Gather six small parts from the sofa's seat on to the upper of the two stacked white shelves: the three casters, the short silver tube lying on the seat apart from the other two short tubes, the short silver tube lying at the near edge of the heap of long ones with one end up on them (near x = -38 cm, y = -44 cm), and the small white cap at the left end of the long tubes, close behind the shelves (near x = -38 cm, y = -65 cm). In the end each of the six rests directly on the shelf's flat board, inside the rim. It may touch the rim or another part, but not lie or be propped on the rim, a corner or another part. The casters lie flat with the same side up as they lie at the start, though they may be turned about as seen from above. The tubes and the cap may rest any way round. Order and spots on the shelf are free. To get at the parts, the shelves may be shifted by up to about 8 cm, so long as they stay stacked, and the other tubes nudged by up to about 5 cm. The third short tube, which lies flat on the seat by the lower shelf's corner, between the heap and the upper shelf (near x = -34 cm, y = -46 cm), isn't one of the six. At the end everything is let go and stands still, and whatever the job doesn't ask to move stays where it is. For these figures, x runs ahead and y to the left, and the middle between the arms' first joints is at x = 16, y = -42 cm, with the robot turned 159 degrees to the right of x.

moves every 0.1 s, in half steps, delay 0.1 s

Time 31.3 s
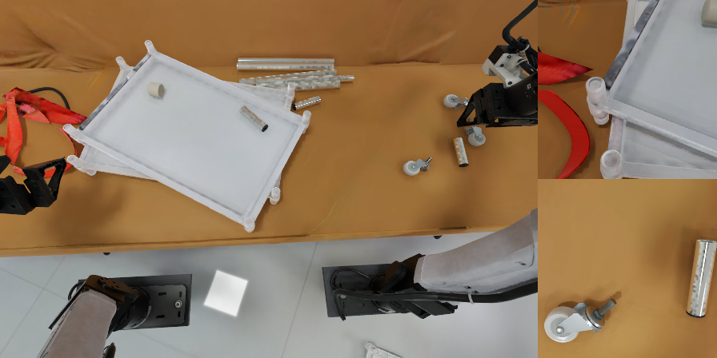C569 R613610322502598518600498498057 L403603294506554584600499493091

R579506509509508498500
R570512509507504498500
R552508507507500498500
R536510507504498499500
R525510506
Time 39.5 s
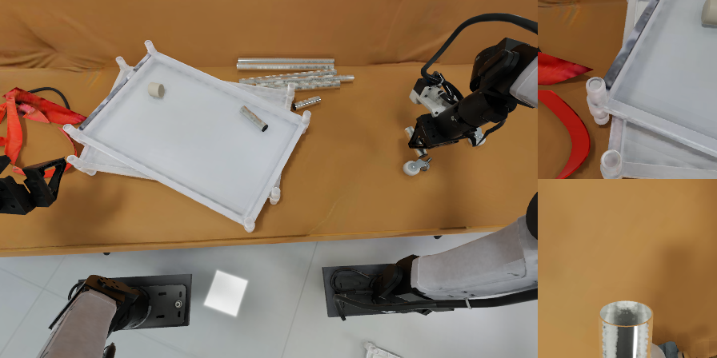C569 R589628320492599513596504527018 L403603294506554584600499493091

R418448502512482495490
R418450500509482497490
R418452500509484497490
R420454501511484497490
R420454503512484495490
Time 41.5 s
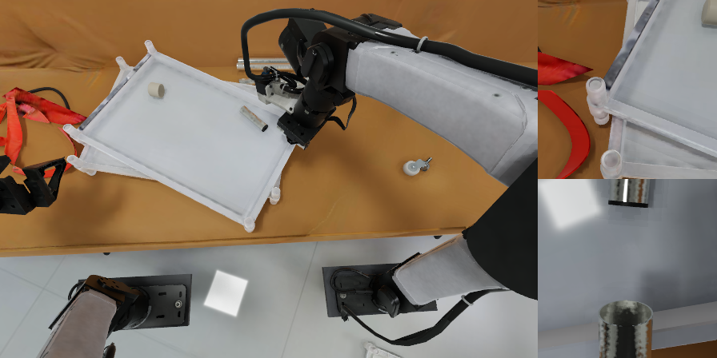C569 R516619317484598509562502579018 L403603294506554584600499493091

R410476527518486503490
R414482528517488505490
R440478526515494505490
R453486523514498502490
R460490523512502502490
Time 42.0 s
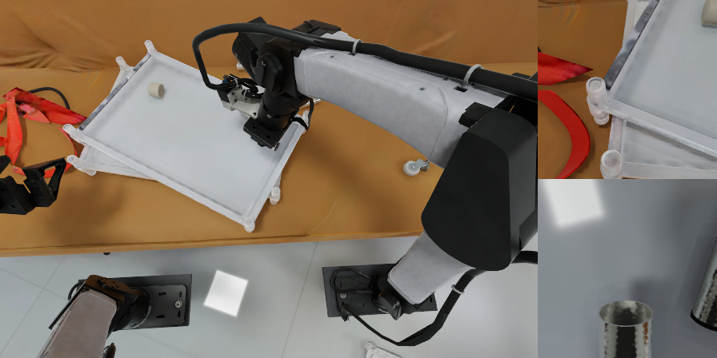C569 R501623317483598508552502585018 L403603294506554584600499493091

R458494521512502502490
R468484522511502503490
R477480522513504504490
R480480523513504504490
R483486520512504502490
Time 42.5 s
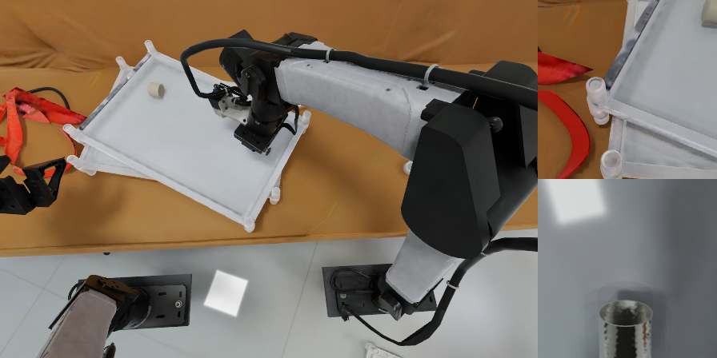C569 R497628317484598507551502586018 L403603294506554584600499493091

R487488517510502501490
R489490515510502501490
R492490514510502501490
R495492511509502498490
R498496508507504498490
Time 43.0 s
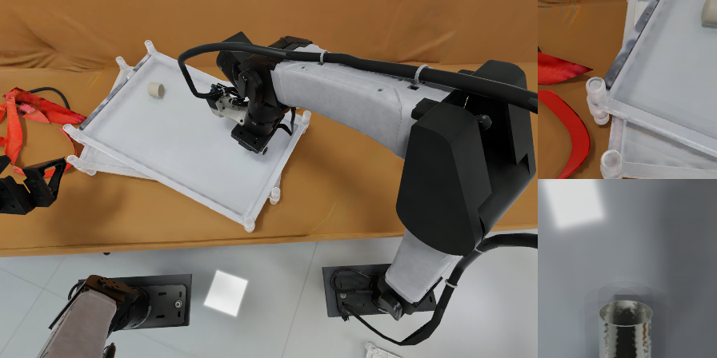C569 R495629318483598508551502586018 L403603294506554584600499493091

R500498506505504497490
R500494506507504498490
R500490508507502498490
R500490508507502498490
R500490508507502498490
R500490508507502498490
R498490508507502498490
R500490508506502500490
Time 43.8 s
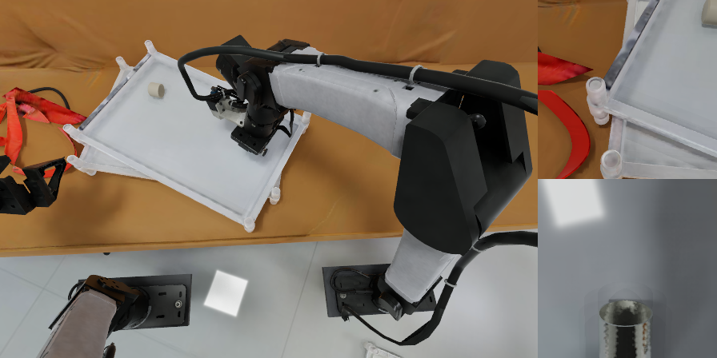C569 R495630318484598508552501586018 L403603294506554584600499493091

R500490508506502500490
R500490508
R500490508
R500490508
R500490508
R500490508
R500490506
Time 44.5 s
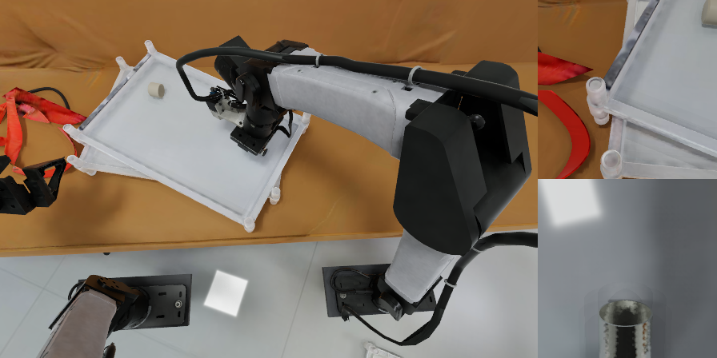C569 R495630318485598509552500586018 L403603294506554584600499493091

R500490506
R499492504
R500492500
R498492499
R499492498
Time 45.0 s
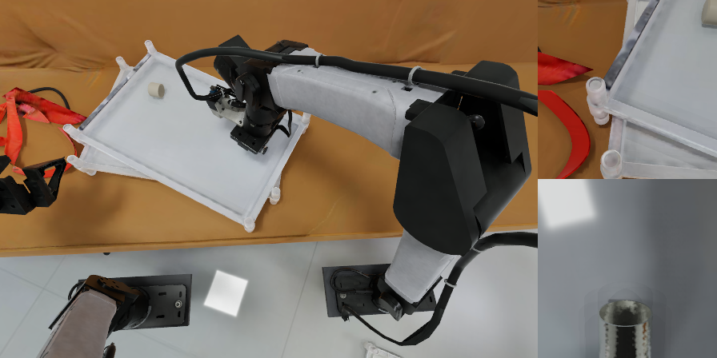C569 R495630319485598511552498585018 L403603294506554584600499493091

R499492498
R497492497499500504522
R497492497499500504522
R497492497499500504517
R499492498
R499492498
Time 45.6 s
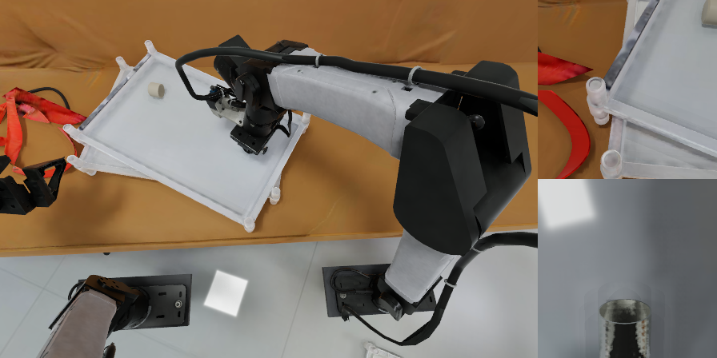C569 R495630319485598511552498585038 L403603294506554584600499493091

R499492498
R505470497
R509446497
R523424499
R529404509508502509500
R545404516513506512500
R563418519513510512500
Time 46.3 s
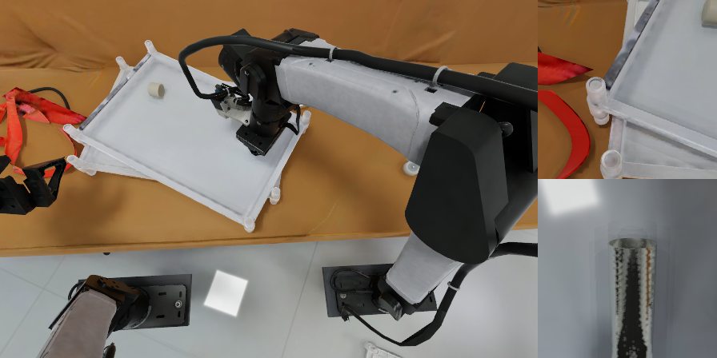C569 R500624316488599508553499585038 L403603294506554584600499493091

R574438512508512509500
R586468499503510505537
R587484495501510504537
R585488494502510507517
R582486498504510507500
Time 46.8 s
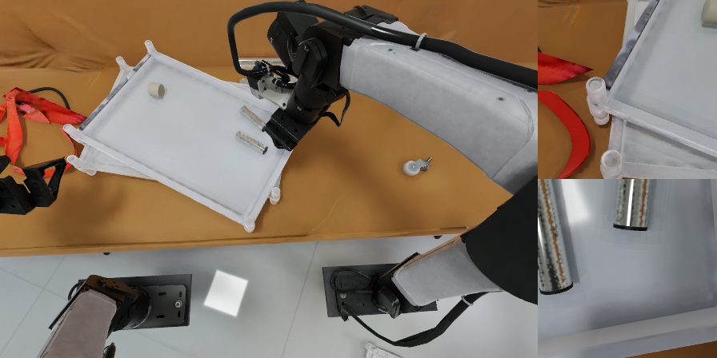C569 R517616319487598515563497578075 L403603294506554584600499493091

R582488498504508507500
R580490499504508507500
R578494498504508507500
R578494497506506508500
R578496497506506508500
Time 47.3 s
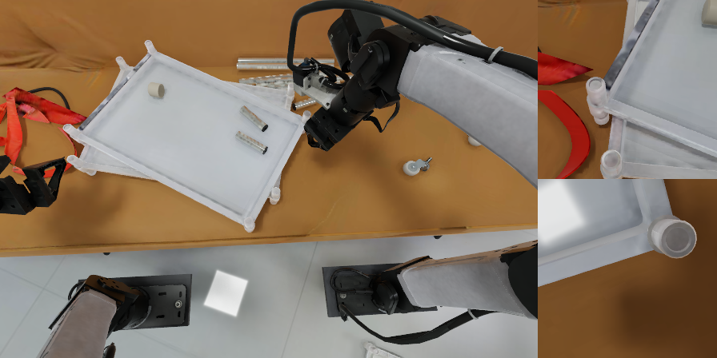C569 R535615319487597519571496570075 L403603294506554584600499493091

R578496498504506507500
R576496498504506507500
R576498498506506508500
R576498498506506508500
R574496497506504508500
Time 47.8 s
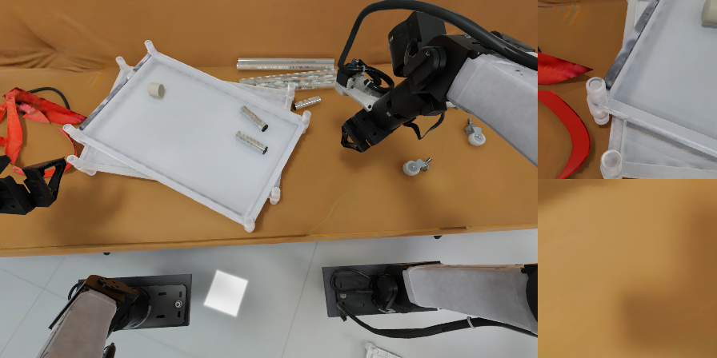C569 R553617319487597522579497562075 L403603294506554584600499493091

R573498499506504508500
R573498499508504509500
R573498499508506509500
R573498499508504509500
R573498501506504508500
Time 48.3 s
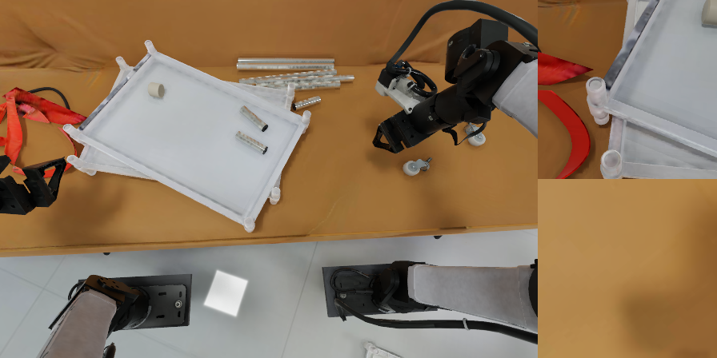C569 R571617319487596526585497553075 L403603294506554584600499493092

R573502501506504508500
R574504505506504508500
R576500510508506509500
R578494517508506507500
R581486522511506505500
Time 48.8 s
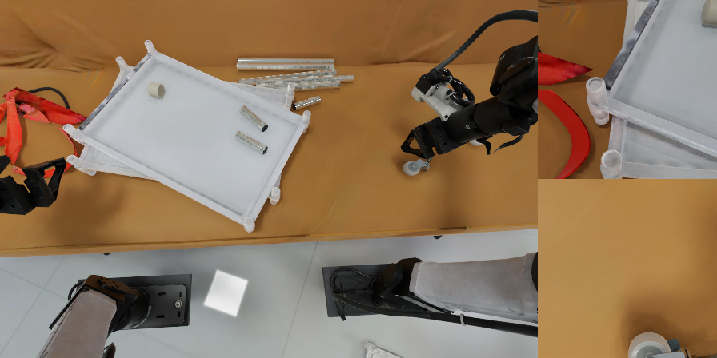C569 R588620317487595528590500544075 L403603294506554584600499493092

R582484525513506504500
R583482523513506504500
R585480524513506504500
R586476528514506502500
R584474527514506502500
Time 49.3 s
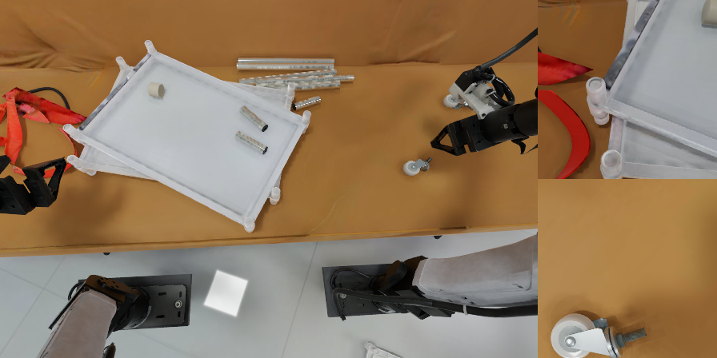C569 R606620320489594533593499536075 L403603294506554584600499493092

R582472525514506502500
R580470524514506502500
R583470523514506502500
R583472523515506500500
R583476521512506502500
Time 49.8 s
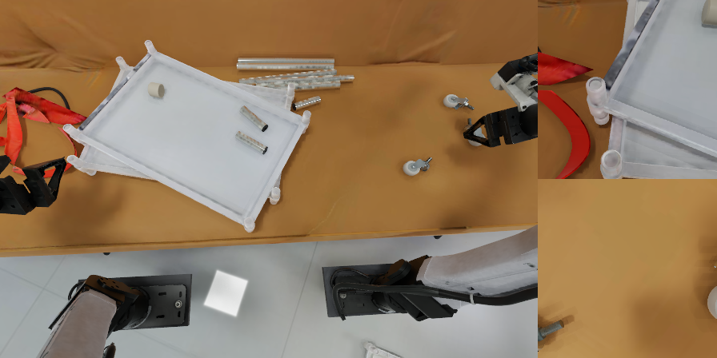C569 R623616323493592539596496528075 L403603294506554584600499493092

R585478517512506502500
R585486515510506503500
R578490513510504503500
R557494511507502504500
R541506508505498506500
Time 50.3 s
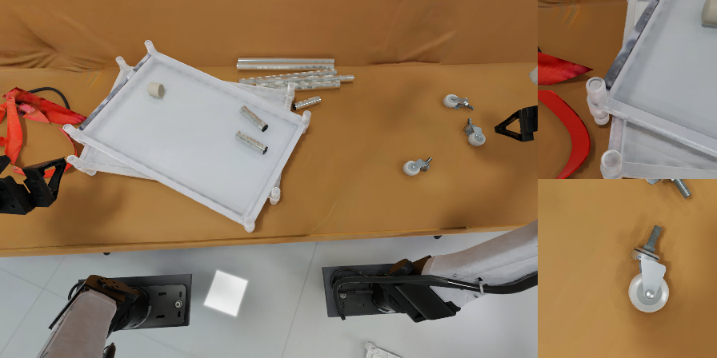C569 R640615325496591542598495520075 L403603294506554584600499493092

R532512505504496507500
R529518502502496509500
R523514501502498507500
R517510505505498506500
R513508506505498506500
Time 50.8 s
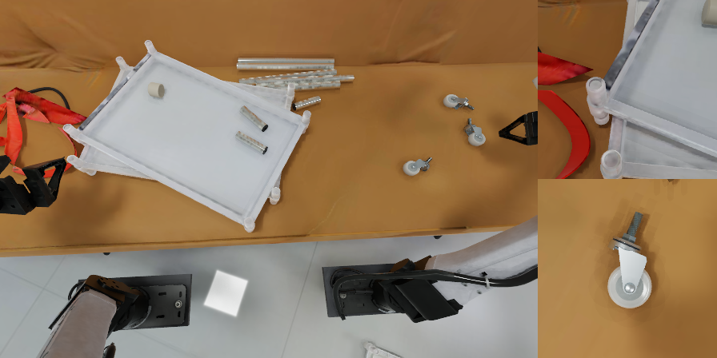C569 R645619325493592540598499520075 L403603294506554584600499493092

R510508507505496506500
R511508505505498506500
R507508504505498506500
R505508504505498506500
R505506504505498506500
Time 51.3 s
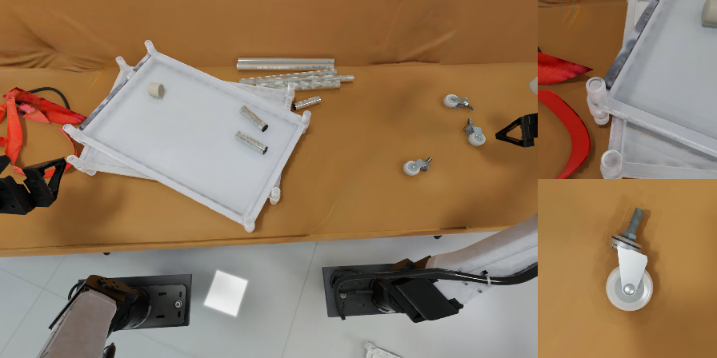C569 R645622325491592539598501520075 L403603294506554584600499493092

R505504504505498504500
R505502504505498504500
R505502504505498504500
R505502504505498504500
R505502504505498504500
R505502504505498504500
R505502504505498504500
R505500504
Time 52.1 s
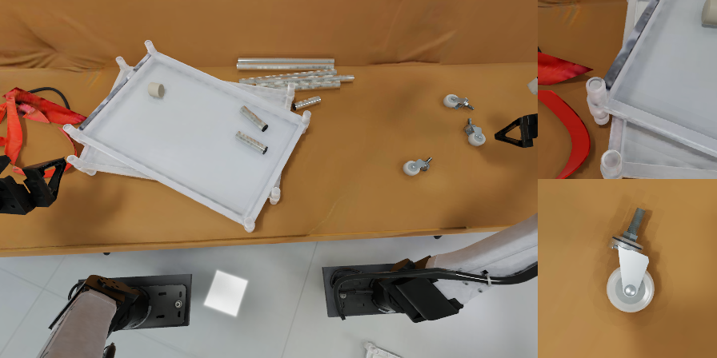C569 R645623325490592539598502520075 L403603294506554584600499493092

R505498504
R505494506
R505492506
R505492504
R500514513
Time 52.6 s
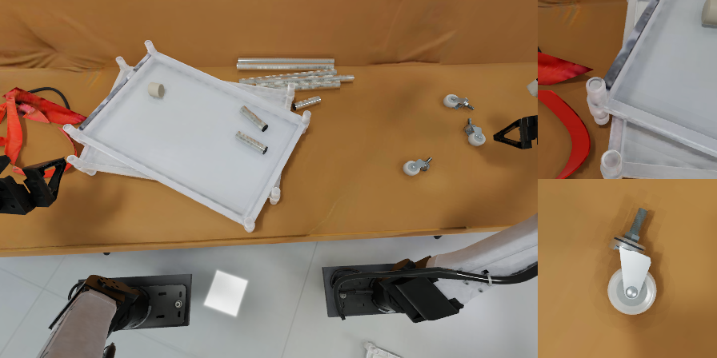C569 R645623325488591540598503521075 L403603294506554584600499493092

R496536522
R487562529
R472584523493500508500
R468572517493500510500
R466562517493500508500
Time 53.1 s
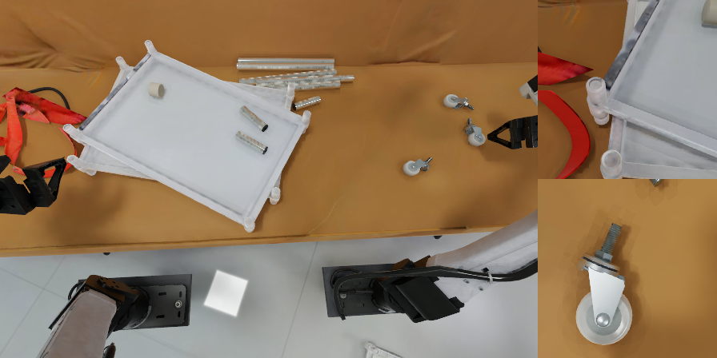C569 R647631329492590543598499521075 L403603294506554584600499493092

R474550517494502505500
R474550515494502507500
R474546509494502507500
R477542506492502506500
R478536504494502507500
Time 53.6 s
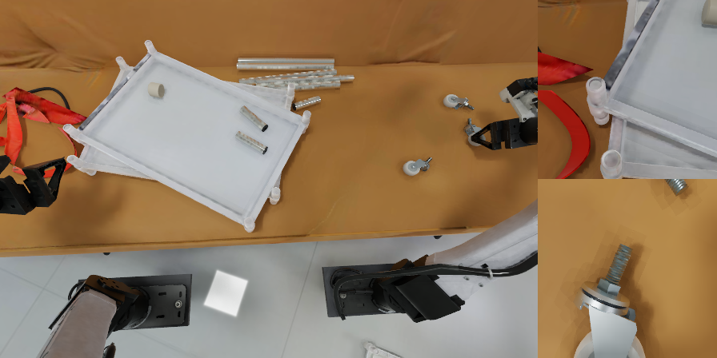C569 R646638333491590543598500521075 L403603294506554584600499493092

R479536506494500505500
R479532506494500505500
R476532503493500504500
R475532505493500504500
R479530502493500504500
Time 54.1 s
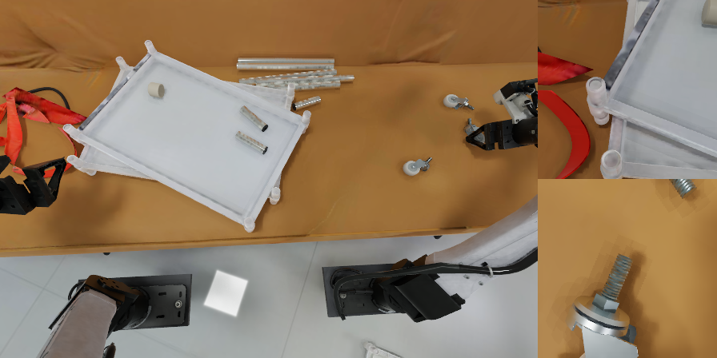C569 R645641334491590543598500521075 L403603294506554584600499493092

R479530500493502504500
R481528501493502504500
R482524499493502504460
R482522499493500504460
R484520497493500502460
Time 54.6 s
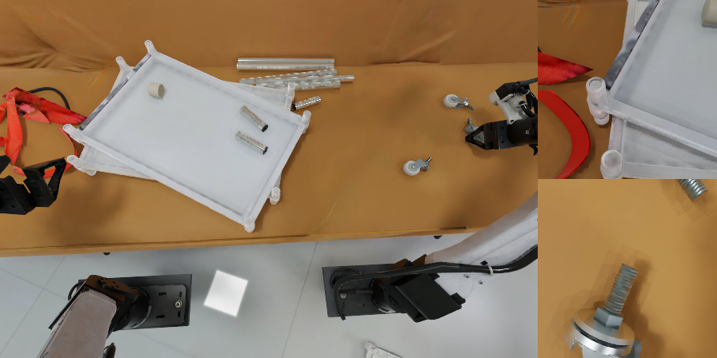C569 R645643335490590543598501521046 L403603294506554584600499493092

R484518497493500502463
R484518497493500502464
R484518497493500502464
R484518497493500502490
R484518497493500502490
R484518497495500503490
R486518498495500503490
R486518498495500503490
R486516498495500503490
R486516498
R486518498
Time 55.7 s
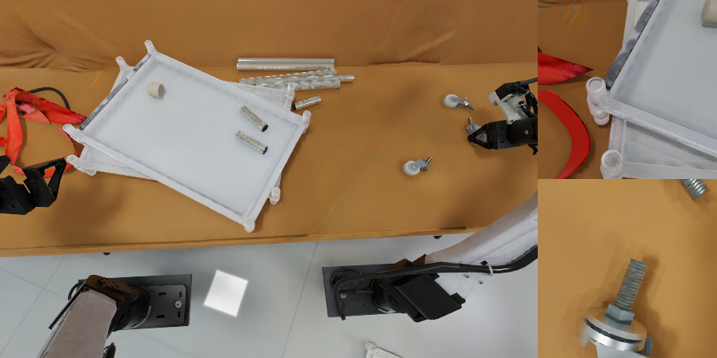C569 R644643335490590543598501520037 L403603294506554584600499493092

R486516498
R486516498
R486516498
R486516498
R486516498
R486516498
R476496495
R464476493
R444460491
R427442493
R420428497
R425416500506502495490
R436410504508506494490
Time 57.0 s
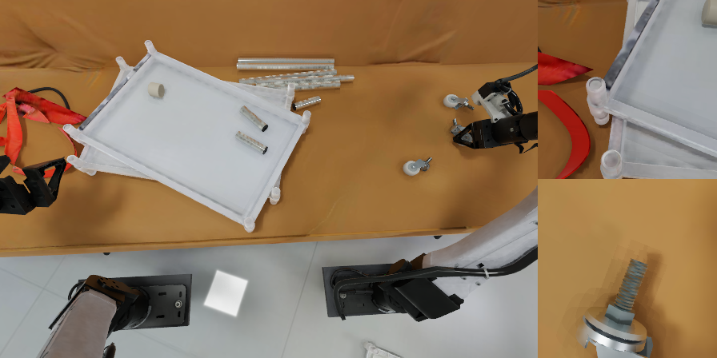C569 R631642333486592537597506522037 L403603294506554584600499493092

R436412504509506492490
R434420503508506494490
R433426501508506494490
R432428503510508495490
R432428503510508495490
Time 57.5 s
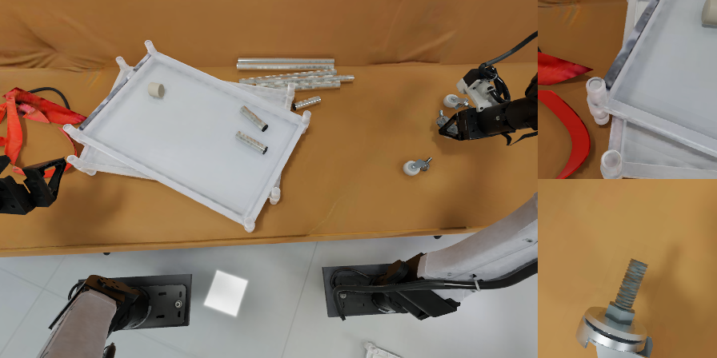C569 R615632333487592537597505522037 L403603294506554584600499493092

R432432503510508495490
R430434502508508494490
R429438501507508496490
R429440499507508496490
R430442498507510496490
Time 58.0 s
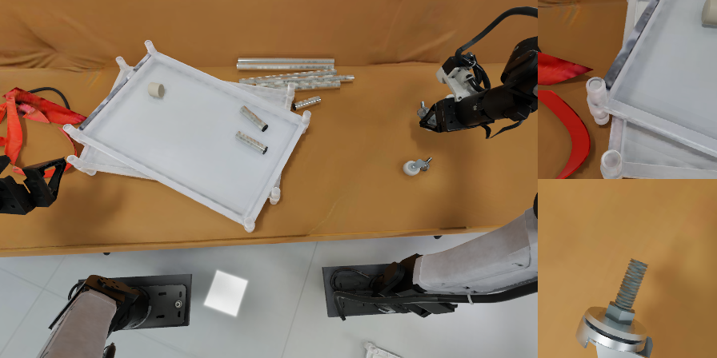C569 R599625333489592537598503521037 L403603294506554584600499493092

R428444497507510498490
R428444497507510498490
R428446495507510498490
R426448495507510498490
R429450493507510498490
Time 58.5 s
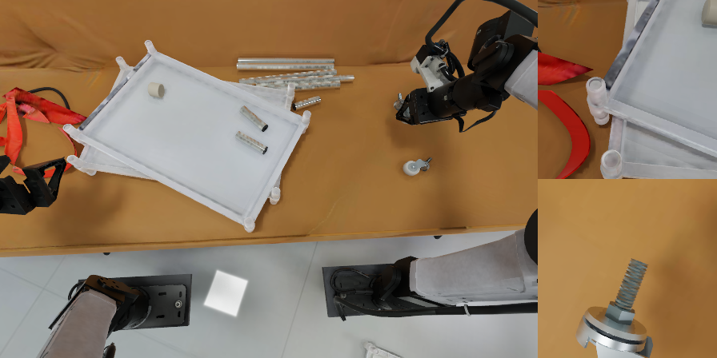C569 R581619334490592538598502521037 L403603294506554584600499493092

R429452493507510498490
R429454493507512498490
R431456494507512498490
R431456494506512500490
R430456496509512498490
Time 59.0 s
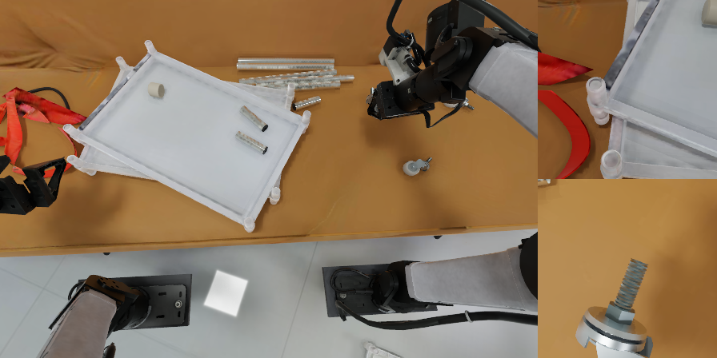C569 R563615333491592538598501521037 L403603294506554584600499493092

R434450499511512499490
R432446503513512500490
R431442506513514500490
R431436513515514500490
R429436520516514501490
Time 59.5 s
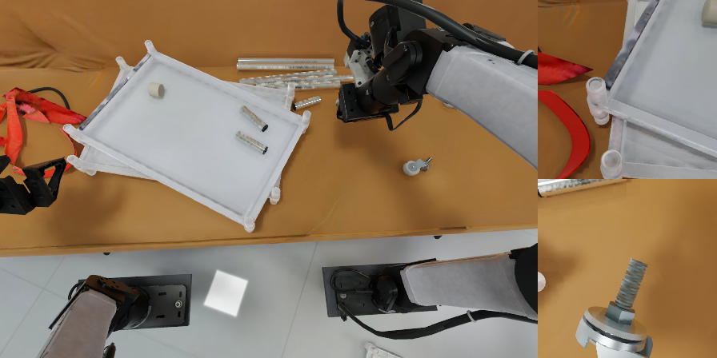C569 R546614330492593535598501520037 L403603294506554584600499493092

R429446520515514500490
R430456518511512499490
R430460517510512501490
R430458518512512502490
R427458520512512502490
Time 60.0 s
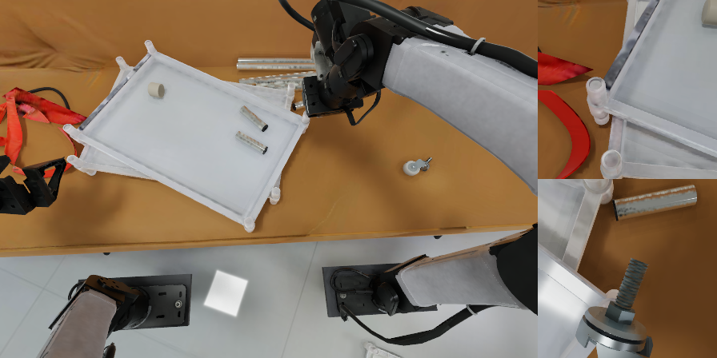C569 R528611331494593537598499519037 L403603294506554584600499493092

R425460519512512502490
R425462519512512502490
R425464519511512503490
R423464521511512503490
R423466521511512503490
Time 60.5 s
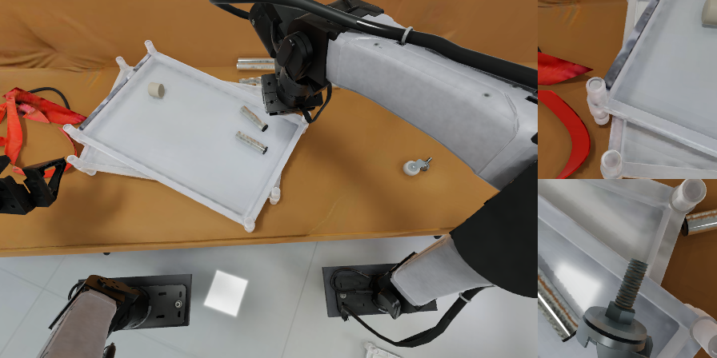C569 R511611331495592538598498517037 L403603294506554584600499493092

R423468521513512504490
R423470521513512504490
R424474523513510504490
R424476525513510506490
R426484524513510506490
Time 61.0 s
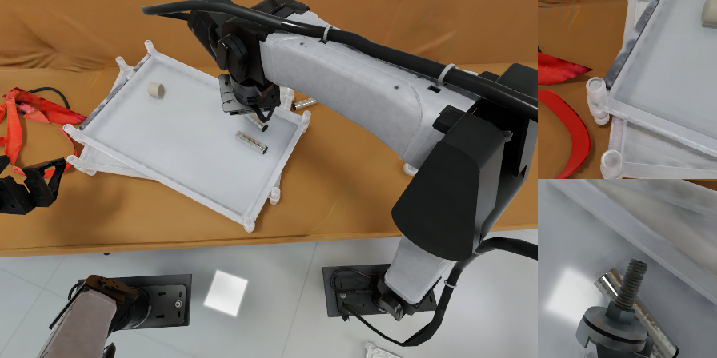C569 R493612332496592539599498516037 L403603294506554584600499493092

R427490522511510505490
R431502521511510503490
R437508523511508503490
R462498522511508503490
R472496523511508505490
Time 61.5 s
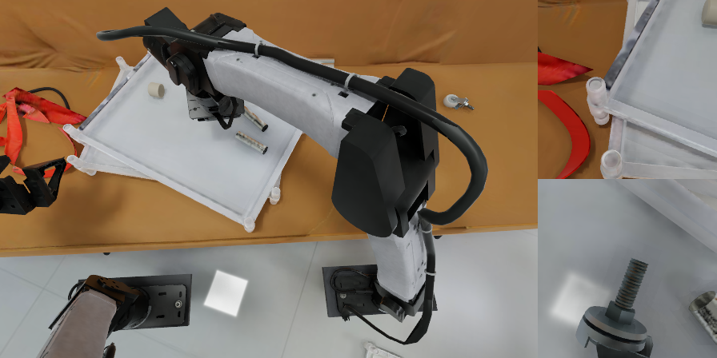C569 R478620332497592540599497514037 L403603294506554584600499493092

R475492528513506506490
R473496527513506506490
R481490521510504503490
R488488519510504503490
R490482520511504505490
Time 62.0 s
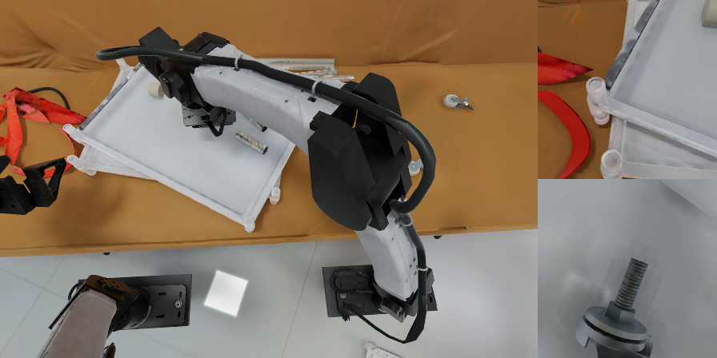C569 R475626333498592540599496512037 L403603294506554584600499493092

R490484520511504505490
R495488515508504502490
R500496513506502500490
R500498513506502500490
R501496511506502500490
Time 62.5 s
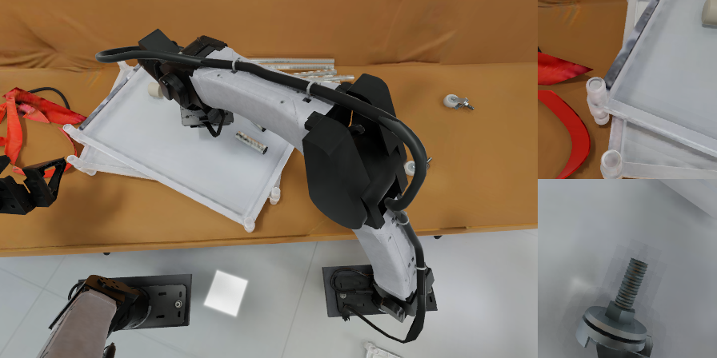C569 R473627335496591541599499512037 L403603294506554584600499493092

R506500508505502497490
R506504508
R506502508
R506498508
R506494508
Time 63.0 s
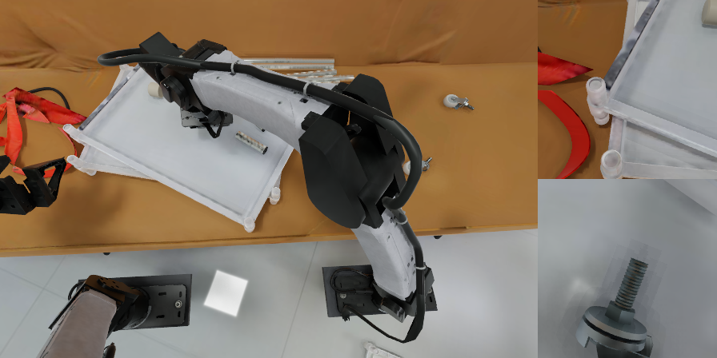C569 R472629335496591542599499512037 L403603294506554584600499493092

R507494506
R507494506
R507492506
R507492506
R507492506
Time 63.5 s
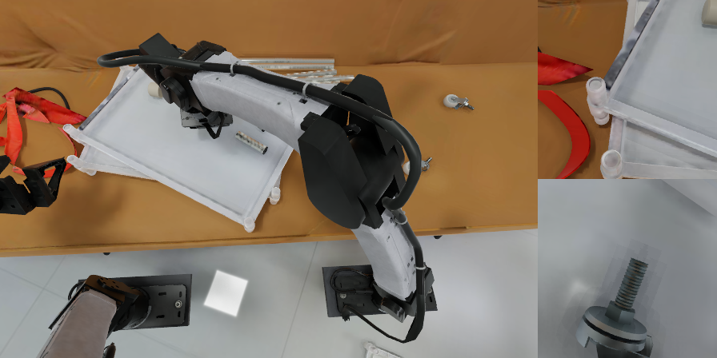C569 R472629335497591542599498512037 L403603294506554584600499493092

R507492506
R507492506
R507492506
R507492506
R505494506
R503494503
R501494502
R501494502
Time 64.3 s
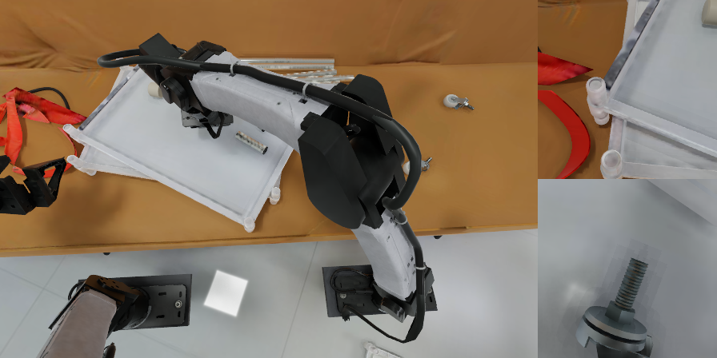C569 R473629336498590543599497511037 L403603294506554584600499493092

R501494502
R501494502
R501494502
R501494502
R501494502
R499494502
R499494502
R500494500
R500494500500500500538
R500494500500500500538
R499494502499500502530
R499494502
R500494500
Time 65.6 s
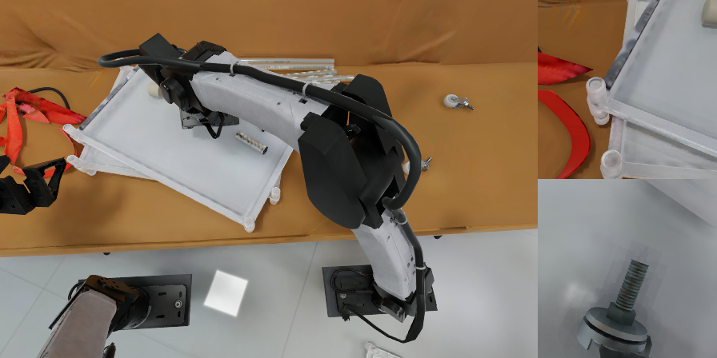C569 R473629336498590544599497511073 L403603294506554584600499493092

R498494499
R498494499
R501470496
R504448493
R513420498503504503500
R517396505507508506500
R543374515514520510500
R566358524519532512500
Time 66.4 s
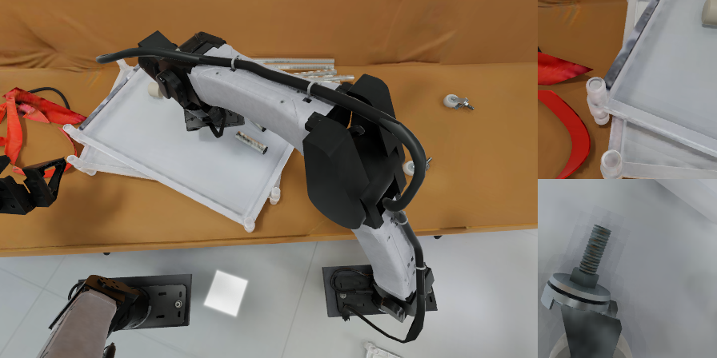C569 R478625332505592539599490510073 L403603294506554584600499493092

R583372531522540511500
R588396535522540509500
R583420531519538508500
R589442523514536502500
R594456520512536502500
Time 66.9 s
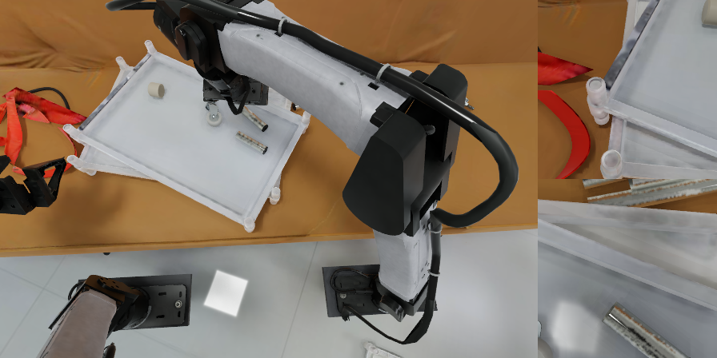C569 R492609337512588546599492488073 L403603294506554584600499493092

R597462519512536502500
R597462517513536500500
R597462519513536500500
R595466518513534500500
R597470517513534500500
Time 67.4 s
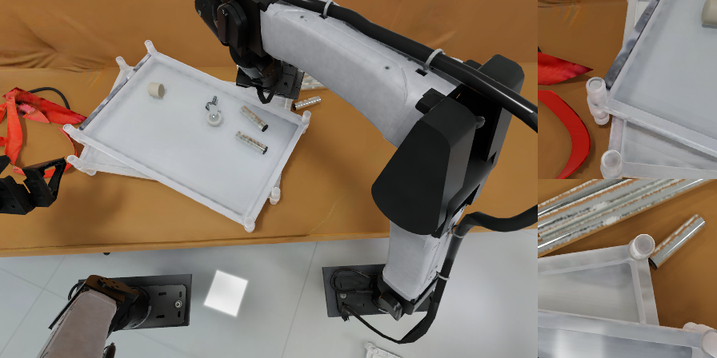C569 R510606341525585546594491466073 L403603294506554584600499493092

R597474517513534500500
R595474518515534500500
R594476520515534500500
R592478520515534500500
R592478520515534500500
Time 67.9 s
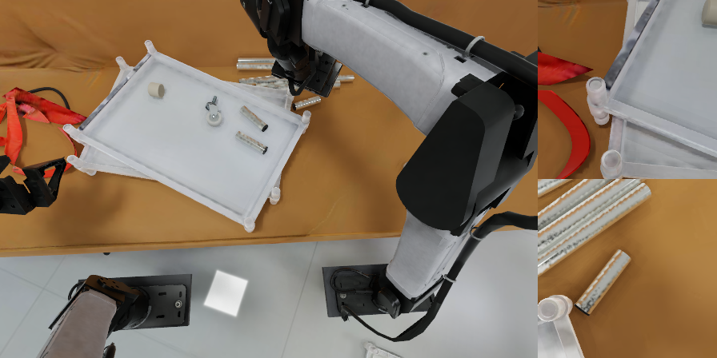C569 R529606345537583542584490447073 L403603294506554584600499493092

R593480518515534500500
R593482518515534500500
R593482518515534498500
R593484518515534498500
R593488518515534498500
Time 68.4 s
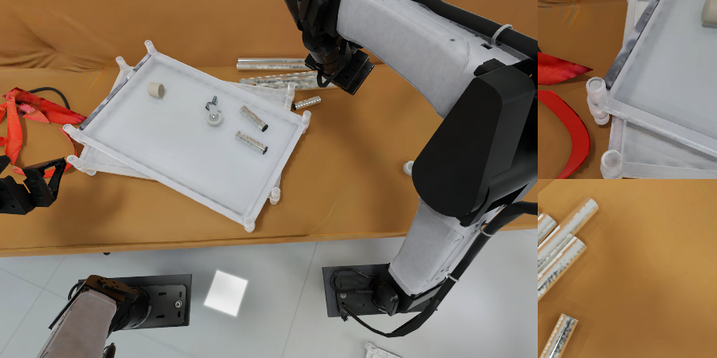C569 R547607349547580537570491430073 L403603294506554584600499493092

R593494518513534498500
R592500515511534497500
R591508517510534495500
R588516518510534495500
R590522521508534494500
